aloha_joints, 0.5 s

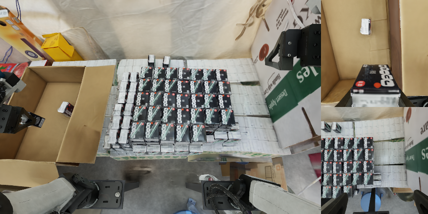R joints -13 77 98 -84 -6 -11, 275 -278 392, 46 -1 -89, -2 -100 0, 94. L joints 51 80 67 -69 14 59, 197 407 235, 27 -4 -96, -16 -99 0, 48. Camera 44 3 642, 43 1 -90, 1 -100 -1
[0.887, 1.398, 1.170, -1.197, 0.236, 1.027, 0.51, -0.229, 1.343, 1.703, -1.459, -0.100, -0.188, 1.00]

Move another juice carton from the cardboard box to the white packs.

[0.600, 1.399, 1.215, -1.166, 0.183, 0.615, 0.45, -0.229, 1.343, 1.703, -1.459, -0.100, -0.189, 1.00]
